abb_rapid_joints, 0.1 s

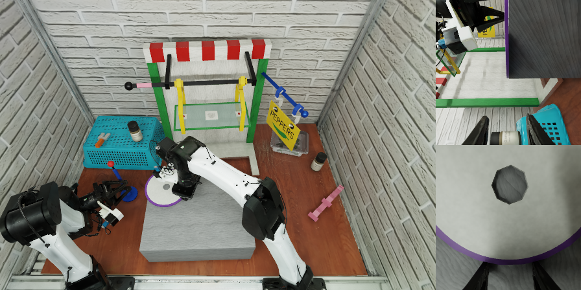R joints 51 125 123 -83 -1 -22, 276 44 154, 3 8 -100, 96 -30 1, 46. L joints 27 106 19 84 87 92, 300 266 143, 50 -86 0, 0 0 -100, 39. Camera -115 -57 903, 62 0 -78, 0 -100 1
T_ROB_R: MoveAbsJ [51.1,125.4,123.2,-82.5,-0.9,-21.5], vmax, fine, tool0;
T_ROB_R: g_MoveTo 46.1;
T_ROB_L: MoveAbsJ [26.7,106.0,19.4,84.5,86.6,92.5], vmax, fine, tool0;
T_ROB_L: g_MoveTo 39.3;

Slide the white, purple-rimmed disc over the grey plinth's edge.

T_ROB_R: MoveAbsJ [51.6,126.2,124.4,-81.1,-1.6,-19.2], vmax, fine, tool0;
T_ROB_R: g_MoveTo 47.5;
T_ROB_L: g_MoveTo 40.2;
